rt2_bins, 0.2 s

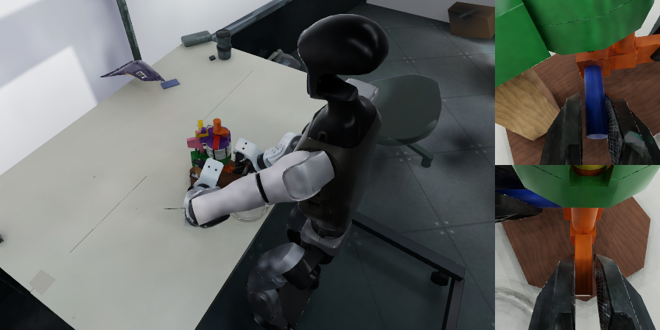R 252 1 52, 75 16 -64, 22 -98 1, 10. L 292 49 52, 31 -83 -47, -95 -23 -22, 12. Camera -109 506 825, 34 -54 -77, -84 -53 0

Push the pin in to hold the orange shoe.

0 128 128 128 128 128 128 255 128 128 128 128 128 128 255
